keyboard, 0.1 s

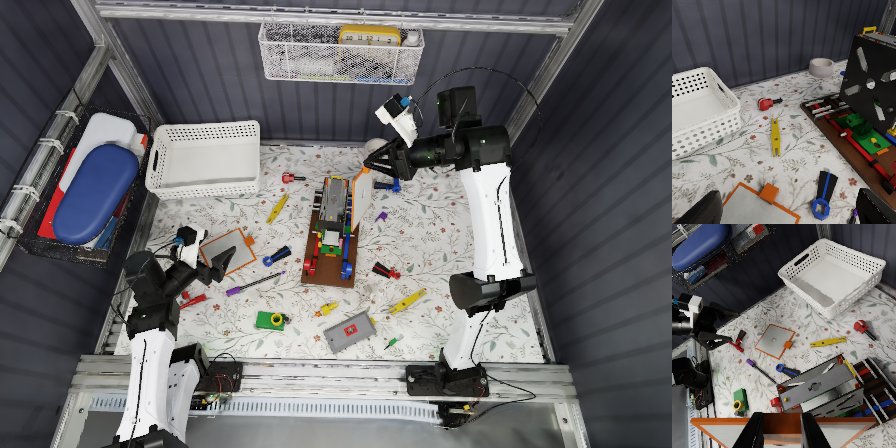R 84 582 470, -85 48 21, 41 36 84, 23. L -269 781 377, 51 25 82, 85 -1 -52, 82. Camera 981, 1 88 48, 100 -2 0

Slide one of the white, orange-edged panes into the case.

R> a11 r1 w2 i3 q2 x23
